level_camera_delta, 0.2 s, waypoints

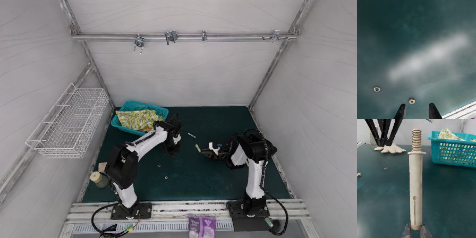R 150 825 432, -98 10 14, 14 -5 99, 10. L -28 772 385, 15 99 -5, 90 -16 -41, 24. Camera 882, 0 76 65, 100 -1 0

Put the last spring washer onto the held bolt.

R500500500500500500490 L466521497505504506500
